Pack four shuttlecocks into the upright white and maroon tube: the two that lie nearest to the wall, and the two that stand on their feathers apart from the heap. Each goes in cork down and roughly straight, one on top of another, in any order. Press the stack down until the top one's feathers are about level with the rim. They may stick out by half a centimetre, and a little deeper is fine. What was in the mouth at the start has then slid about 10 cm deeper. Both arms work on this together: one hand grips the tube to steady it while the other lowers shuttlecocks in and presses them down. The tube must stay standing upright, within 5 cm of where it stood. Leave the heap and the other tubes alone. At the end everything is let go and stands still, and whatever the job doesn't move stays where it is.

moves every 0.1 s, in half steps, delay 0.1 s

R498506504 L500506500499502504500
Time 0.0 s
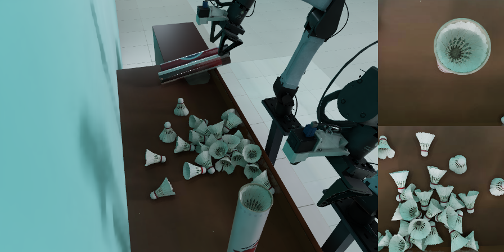C544 R527612464452587489480501598092 L556611328448585487473499596092

R495512507500498498500 L498510500501504506500
R490526515503494494500 L498518500500508516500
R485536524505492493500 L498522500501514526500
R480554532505486489494 L501534504502520534500
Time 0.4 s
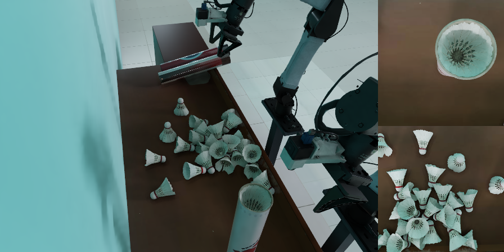C544 R526614466454588490480501598092 L555615327445583487474498597092

R477562535506484487494 L499540508503526541500
R475566537506480485494 L496546512505532543500
R475566537506478485500 L494548517505536543500
R475566537506478487500 L491550521504538545500
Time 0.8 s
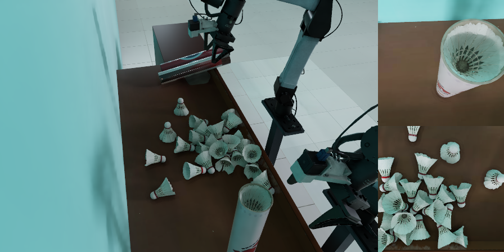C544 R522625474463593492475499597084 L554625324426567492483494598092

R475566537508478487500 L491548523504538545500
R477566537508478487494 L493550523504538545500
R477566539508480485494 L493552523504538547500
R479568542508480485494 L495556524504538547500
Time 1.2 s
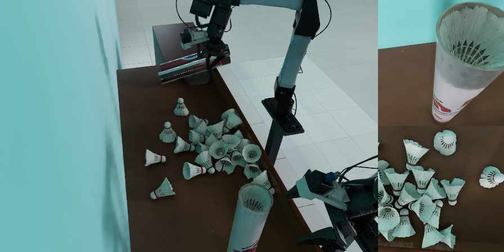C544 R517636480472596492467498594079 L552637323413548502498492600092

R478568546508480485500 L495558524504538547500
R480568546508480483495 L497560524506538545500
R478568548510482483500 L499566524509536543500
R476568547510482485495 L503560525511534538500
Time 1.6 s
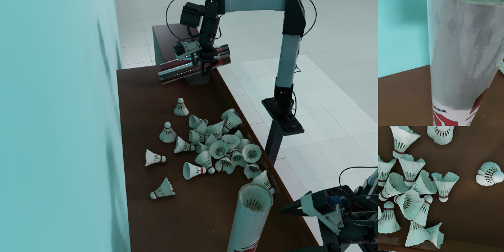C544 R513648487482598493459499591072 L550648323404525514514498599092

R476564549510482487500 L505552527514530532500
R475562551510482487495 L507534525515524524500
R473558551512482487500 L509526523518520514500
R467556552511480489500 L508510517515514506500
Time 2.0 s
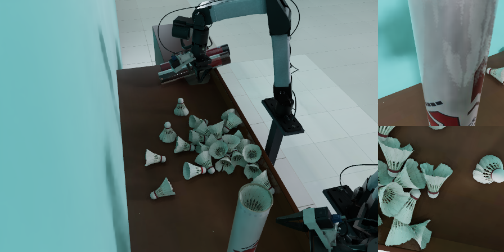C544 R510660494493600495452501588066 L550655325404510525525500597092

R465552554511480489500 L507502511512510504500
R465552556511482489494 L507494509506506503500
R465554556511482489494 L505496505506504503500
R465554556513482490494 L505496505
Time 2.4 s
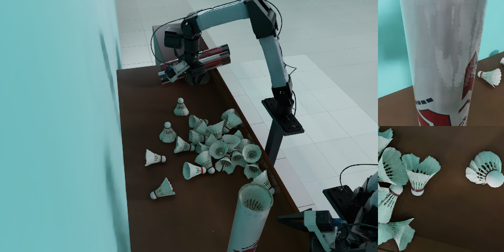C544 R505670501501600499445502584061 L550656326404509528528497596092

R467554556513482490500 L506498503
R474534543509486495500 L506498503
R477530541509488495500 L504498502
R475526539509488495500 L504498502
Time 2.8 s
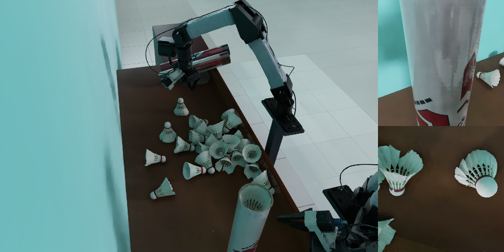C544 R502679507507600503440502580057 L550656326404508528528496596092

R475530539509490495500 L504498502
R484524530507492495500 L504500502
R486518528504492497495 L504498502
R485512526504494499495 L504498502
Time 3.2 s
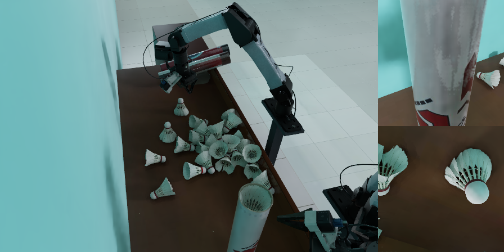C544 R499684510511599506437502577055 L550656326404508528528496596092

R485514526504494499500 L504498502
R489516523504494497500 L504498502
R489514523504494497500 L504498502
R490510519 L504498502
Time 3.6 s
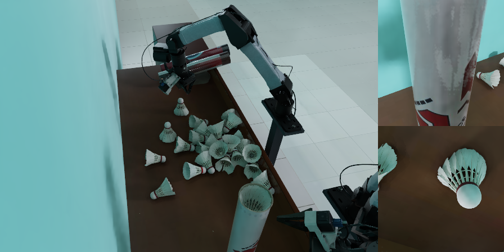C544 R498686512512599507435502576053 L550656326404508528528496596092

R490508519 L504498502
R489510521502496498500 L504498502
R490508519
R492506517
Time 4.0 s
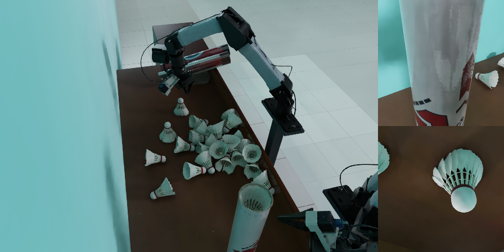C544 R497687513512599508434502575053 L551656326405507529529496596092

R496502512
R496500512
R496500512
R496500512
R496500512
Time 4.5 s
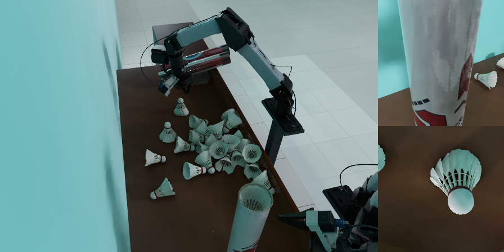C544 R496688514512599508434502575053 L551656326405507529529495596092

R497500508
R499500504
hold
hold
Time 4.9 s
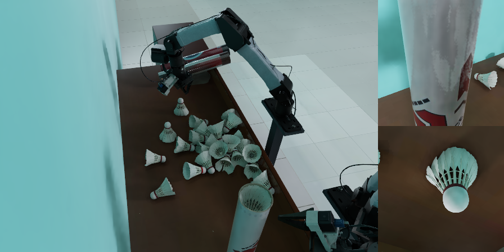C544 R496688515513599509433502574053 L551656326405507529529495596092

R496512501
R494526503
R487552504
R483570506
R485574506
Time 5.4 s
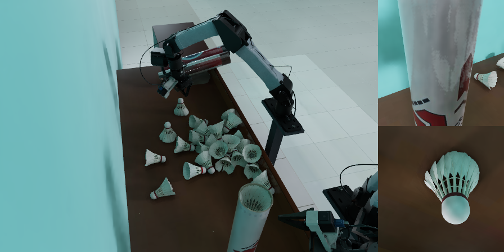C544 R495693516513599509433503574053 L551656326405507529529495596092

R487568506
R489544505
R492528503
R492510503501500504495
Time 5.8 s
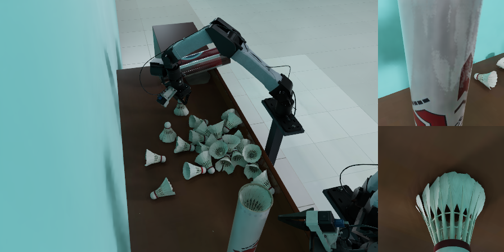C544 R494705516515599508433504574053 L551656326405507529529495596092

R494504503501500504495
R498502502502500502492
R500502500502500500492
R500502500500500500492
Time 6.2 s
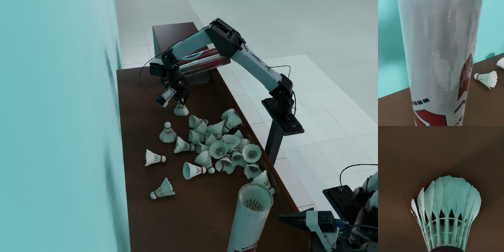C544 R493705516514599509433503574042 L551656326405507529529495596092

R500502500500500500492
R498502500500500500492
R498502500500500502492
R496502499502500502492
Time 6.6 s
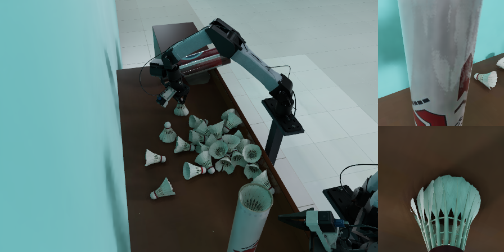C544 R493705516514599509433502574030 L551656326405507529529495596092

R500502500500500500492
R500502498500500500492
R500502500500500500492
R498502500500500502495
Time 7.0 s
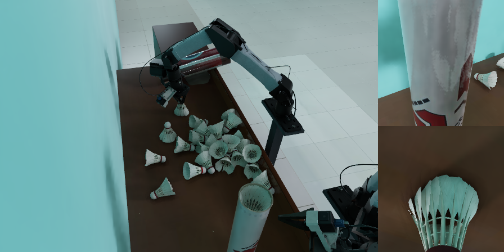C544 R493705516514599509433502574025 L551656326405507529529495596092

R498502500500500502495
R499488496498500504506 L492502501500502500500
R497474496493500507500 L482504502500506502500
R491450491484500518500 L461508507502512502500
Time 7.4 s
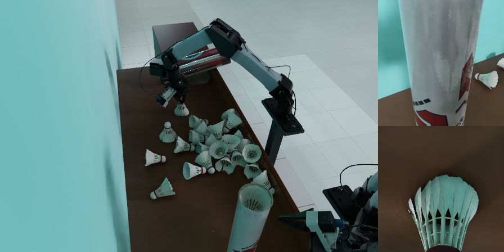C544 R493705517514599509433503574025 L550656325405506529529497596092

R483426488476502529500 L442510513504518502500
R478426481469502538500 L432506513506520503500
R471432476464500544500 L430504509506516503500
R474456468462498544500 L440504510506512501500
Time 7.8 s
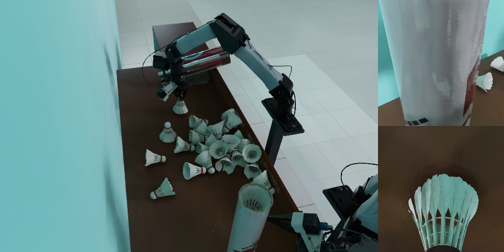C544 R492699517500600497434502575025 L542658329408503540540498592092

R481472463458496541500 L448504513506510499500
R483478461456496541500 L459500509504506501500
R479472463458496545500 L465496504
R477466463458496547500 L474496499
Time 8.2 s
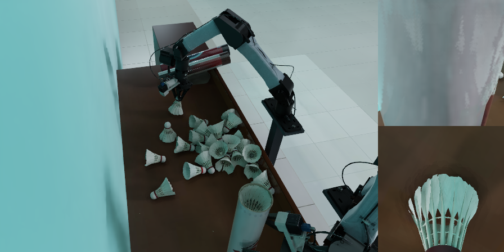C544 R490703515482596479434504575025 L537660331411502545545495589092

R475460462458496547500 L480494495
R475460462458496547500 L483492494
R475460462458496547500 L482492496
R481470463460496543500 L482492496
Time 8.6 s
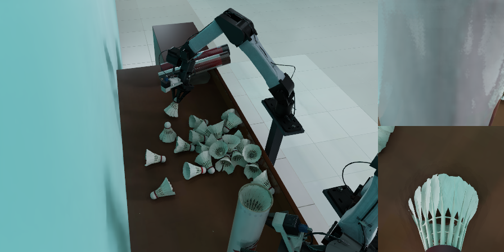C544 R488704514466587465434504575025 L536660331411502545545493589092

R484480464463496538500 L482492496
R496504469473496525500 L482492496
R505530476480496512500 L482492496
R520552486495496495500 L489494495
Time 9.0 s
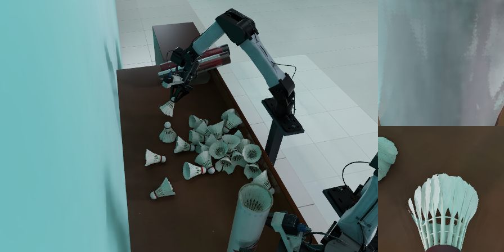C544 R485704512451575455433501574025 L535660331411502545545494589092

R531560496504498482500 L492496497
R531550506517498476500 L496498499
R536554515528498467500
R538562519538500456500
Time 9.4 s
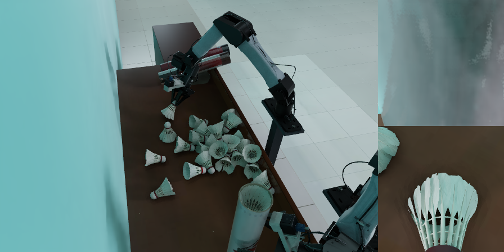C544 R486708513455577455432503574025 L535659331410502544544495590092

R542572521545500449500
R544578522547502448500
R546582522547504448500
R546580520540504453500
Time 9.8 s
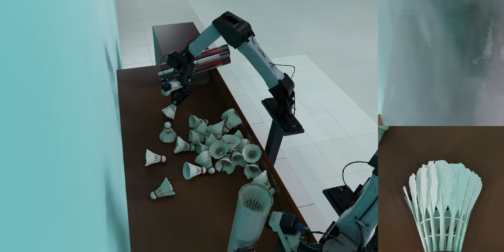C544 R487710514469590469431502573025 L534659331410502544544495590092

R544574516534506458500
R541566507522506469500
R536556501513504475500
R531548496508504481500
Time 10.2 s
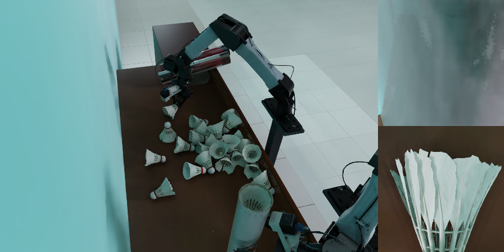C544 R490714517479596480432500573025 L534659331410502544544495590092

R525540491506502485500
R522534489504502486540
R520532486502502488540
R514522484499502492529
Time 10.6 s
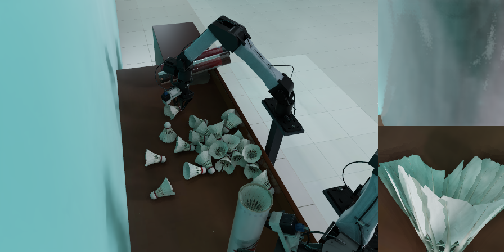C544 R492718518484597484433502574064 L534659331410502544544495590092

R506508483499502496510
R504506482498502498505
R502506482
R502506482
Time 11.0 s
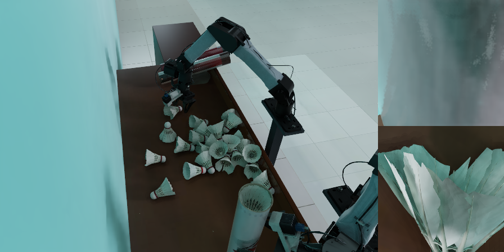C544 R493718519485598484433501574074 L534659331410502544544495590092

R503504480
R497504475499502494500
R494504471503502492500
R478502465510502487500
R471500462514502484500
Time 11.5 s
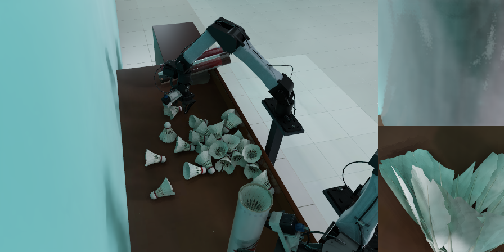C544 R492718516489598486432503573074 L534659331410502544544495590092

R472500470514504488500
R477502477514506488500
R482502482512506487500
R484502486511506489500
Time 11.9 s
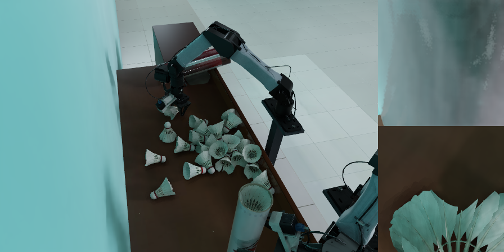C544 R488718512496600492431503573074 L534659331410502544544495590092

R482502482511506491500
R484500482509504493500
R484500482509504493500
R486502482509504493500
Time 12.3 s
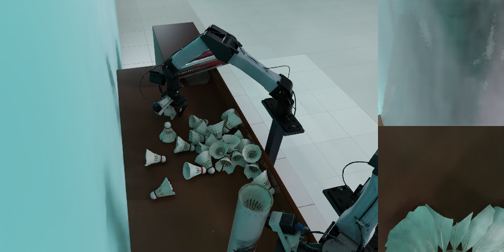C544 R486717511501600498432503573074 L534659331410502544544495590092

R486502484507504495500
R490502485504504497500
R493502489
R497502490
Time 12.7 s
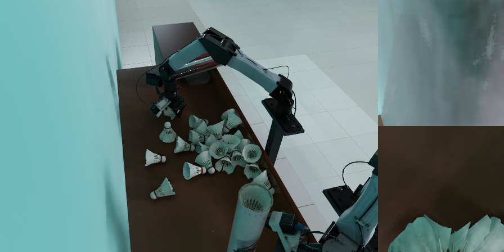C544 R484717510504600501432502574074 L534659331410502544544495590092

R497502490
R498502488
R498502488
R498502488
R498502488
R498502488
